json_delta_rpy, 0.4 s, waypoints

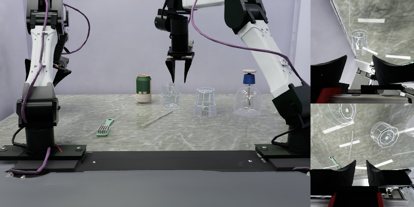R 358 -47 137, 21 -6 -98, -23 -97 1, 34. L 397 436 117, -8 34 -94, -7 -94 -33, 86. Camera -705 46 303, 97 -1 -23, -1 -100 0

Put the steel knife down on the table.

{"right": {"position": {"x": -21.5, "y": 75.9, "z": -56.5}, "rotation": {"roll": -1.3, "pitch": -7.2, "yaw": -16.8}, "grip": 0.39}, "left": {"rotation": {"roll": 0.0, "pitch": 0.0, "yaw": 0.1}}}
